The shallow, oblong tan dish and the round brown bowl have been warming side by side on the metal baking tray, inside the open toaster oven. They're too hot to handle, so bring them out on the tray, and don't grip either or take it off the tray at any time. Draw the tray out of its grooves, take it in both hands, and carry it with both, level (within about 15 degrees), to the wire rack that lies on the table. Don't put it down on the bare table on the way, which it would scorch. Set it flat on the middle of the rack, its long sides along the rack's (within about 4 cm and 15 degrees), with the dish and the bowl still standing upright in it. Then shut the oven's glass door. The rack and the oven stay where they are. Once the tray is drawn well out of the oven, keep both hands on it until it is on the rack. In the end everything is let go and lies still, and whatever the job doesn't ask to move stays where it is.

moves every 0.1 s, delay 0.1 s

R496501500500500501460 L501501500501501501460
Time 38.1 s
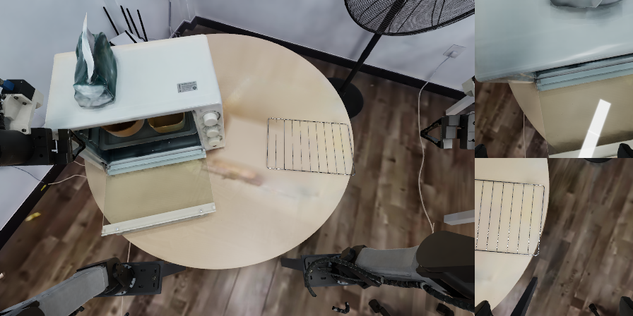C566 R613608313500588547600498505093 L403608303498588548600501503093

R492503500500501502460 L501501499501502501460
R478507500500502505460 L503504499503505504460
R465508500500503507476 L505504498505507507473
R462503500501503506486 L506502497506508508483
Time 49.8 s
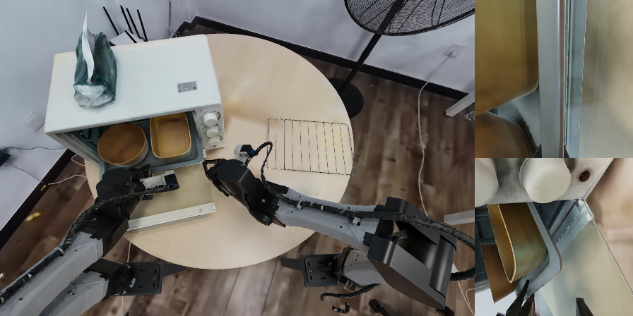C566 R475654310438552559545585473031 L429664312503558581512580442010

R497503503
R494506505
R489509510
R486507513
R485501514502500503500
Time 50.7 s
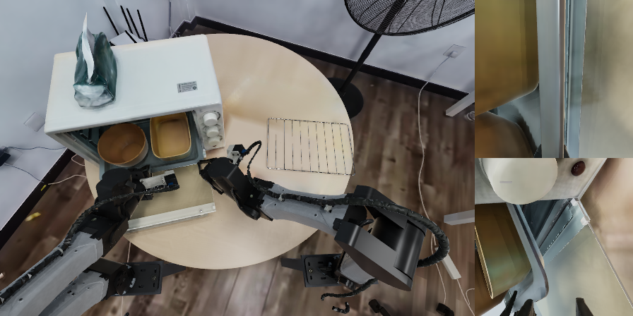C566 R469662313439554557547583471031 L429664312503558581512580442010

R493497511502501503500
R495496510502501503500
R495496510502500503495
R494496511502500503495
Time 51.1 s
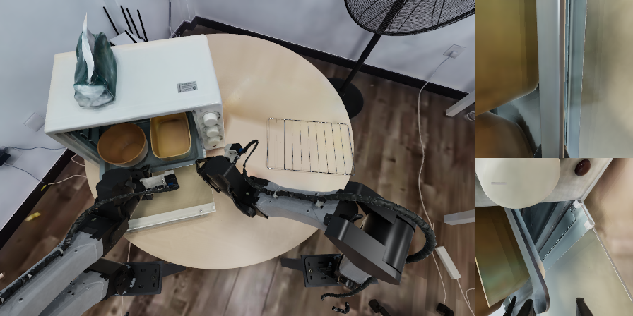C566 R468663315438554557547584471029 L429664312503558581512580442010

R495495510502501502490
R497495508502501502490
R499496506501501502490
R500497505501501501491
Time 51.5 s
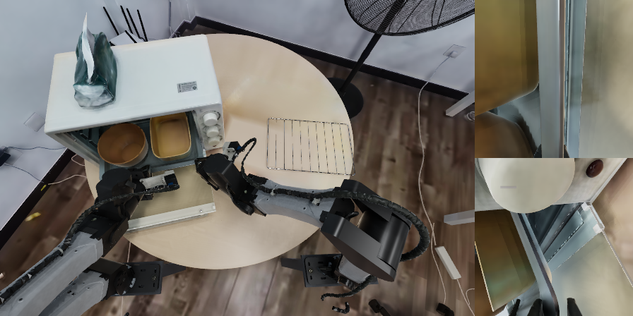C566 R466662316437553558546585472016 L428664312503558581512580442010

R501499504501501501492
R501499504501501501495
R501499504501501500495
R501499503501501500505
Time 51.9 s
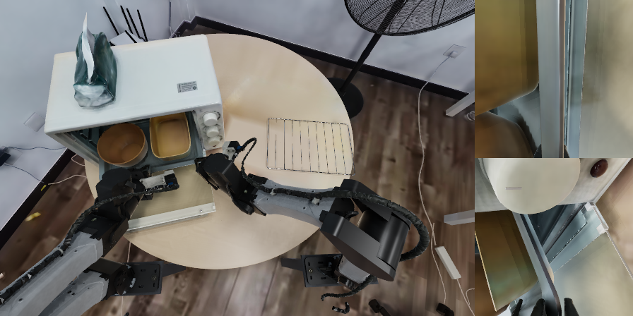C566 R466662316437552558545585472015 L428664312503558581512580442010

R501499503
R502499503
R502499503
R502499503
R502499503
R501499503
R501499503
R502499503
R501499502
R501499502
R501499502
R501499502
R501499502
R501499502
R501499502
R501499502
R501499502
R501500502
R501500502
R501499502
R501500502
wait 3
R502500497 L501500498
R502500493 L502500497
R505499483 L504500486
R507499473 L507501476
R511498460 L509501463
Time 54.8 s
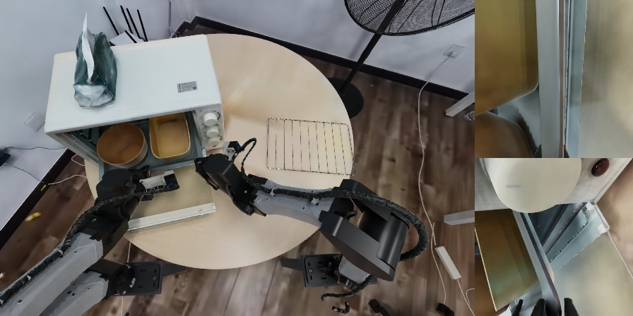C566 R466662314437551558545585473015 L429664310502558581512581442010

R512497454 L511500457
R511497459 L509500461
R511497458 L509501461
R511498456 L510502460
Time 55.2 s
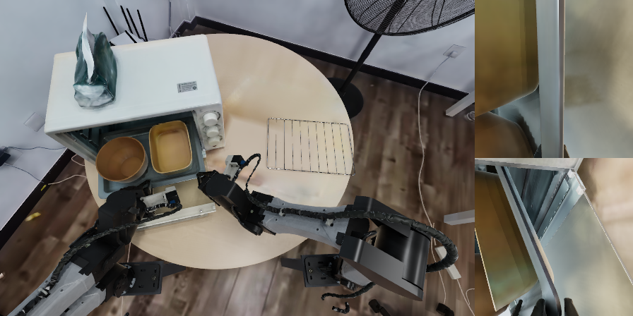C566 R469661302437551558546585474015 L432663298502557582513581443010

R510498461 L508502465
R509498461 L507501465
R510498461 L508498465
R510495460 L508495465
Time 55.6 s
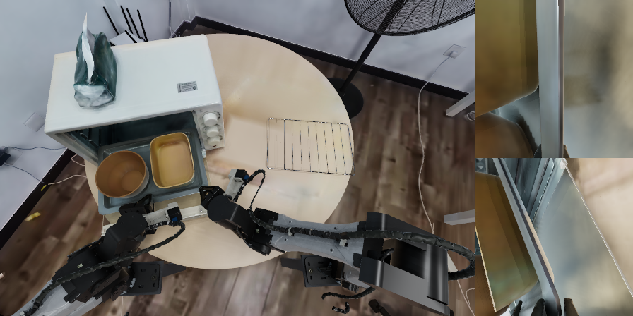C566 R472661291438552559547585475015 L435664286503557582514581444010

R508491462 L506490467
R507486468498500503500 L505484473
R508484471498500503500 L506483477
R516483475498500503500 L514482480
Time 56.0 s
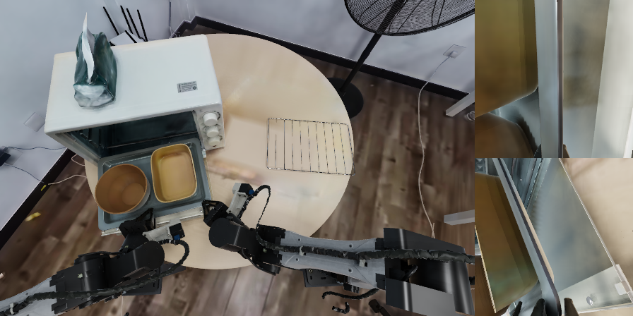C566 R475659282439552560547584475015 L437662277503557582514581444010

R522482476498500503500 L520481482
R532482481498500503500 L530480487
R537482486499501503500 L536480492
R537483489499500503500 L536481496
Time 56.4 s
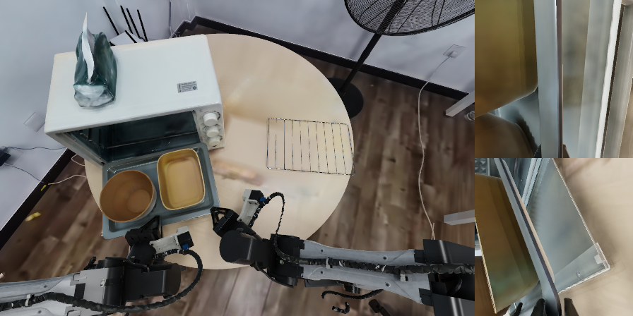C566 R484654277440552560547584474015 L447657272503559581515580442010

R539487492498500503500 L538485500502502502491
R540492494497498503500 L540488503503503502491
R541495495497497503500 L542490505503503503491
R542501497497496502500 L542494506503503505491
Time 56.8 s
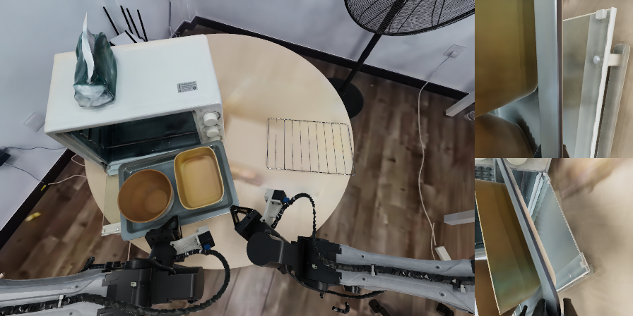C566 R498650278441551563545585473013 L461655273504559581518579442010

R541505497497495502500 L541499507502503507491
R540508497497494502505 L540501507502503508491
R525509494497494501500 L525501505502503508491
R523512493497493500500 L523503505502503509491
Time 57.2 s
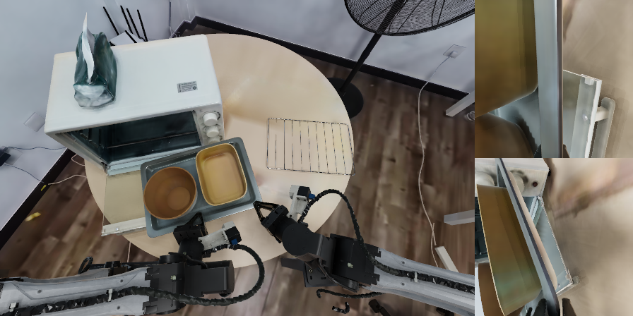C566 R513650281441549564543586473012 L476656275505558581521579442010

R525513493496492501500 L524505505502504510491
R532518494496492500500 L532507507502504511491
R536518494496492500500 L536507507503504511491
R534520494496491500500 L534509507503504511491
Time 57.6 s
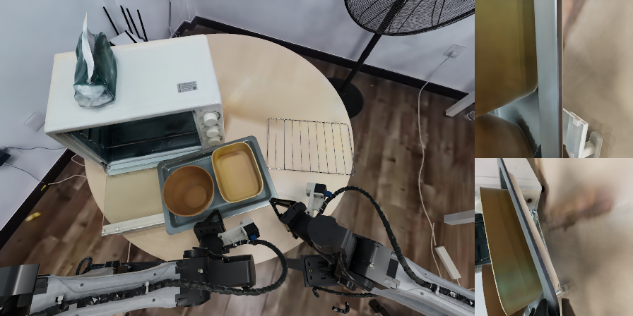C566 R524652284442549565542587473011 L487658277506559581522578442010

R520517491496490500505 L520507504503503512491
R515516489496490500500 L516506503502504512491
R514515490496489501500 L514504503502503513491
R518514491497489501500 L518504504503503513491
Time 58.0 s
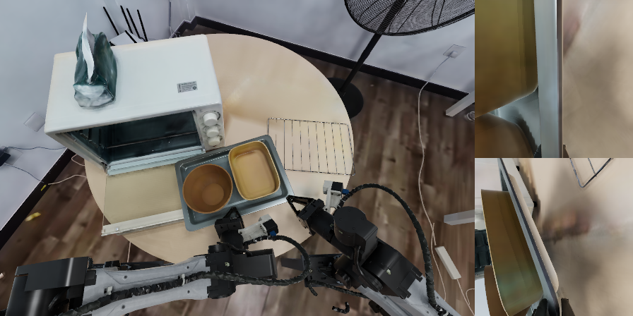C566 R535654286443550565542586472011 L498661280506559580523577441010

R518515490497489501500 L519504505503503514491
R516513490498489501500 L517503504504504514491
R515511490498489502500 L516500505504504514491
R515508491499488502500 L516498506505503514491
